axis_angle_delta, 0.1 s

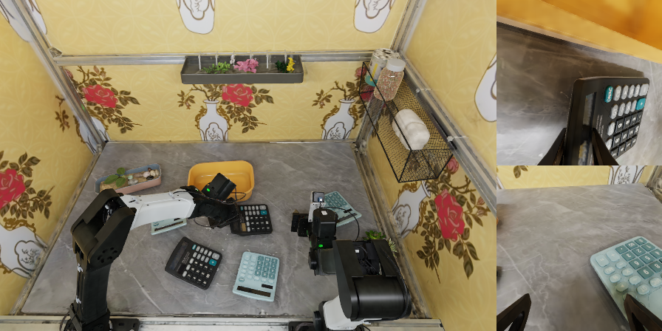R 345 -297 62, 88 1 -48, -1 -100 -4, 93. L 341 -39 38, 28 -37 -88, 25 -86 44, 26. Camera -149 -120 859, 67 3 -75, 2 -100 -3

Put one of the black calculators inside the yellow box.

left position: -0.4 0.2 0.5; rotation: 0.82 0.57 0.01 1.7; gripper: 0.0
